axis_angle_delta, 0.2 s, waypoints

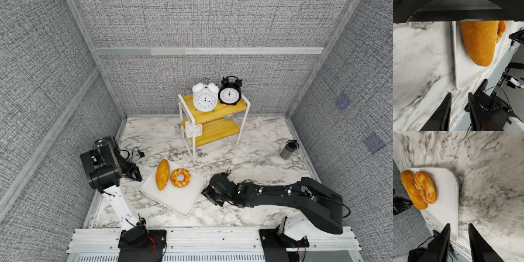R 179 27 43, 28 56 -78, -36 -69 -62, 32. L 254 366 52, -32 -57 -76, -35 -67 65, 31. Camera -120 72 880, 64 0 -77, -1 -100 0

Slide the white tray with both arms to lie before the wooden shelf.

right position: 1.1 1.0 -0.8; rotation: 0.68 -0.44 -0.59 1.9; gripper: 3.2
left position: 0.3 -1.2 -1.8; rotation: 0.30 -0.90 0.31 0.9; gripper: 3.2
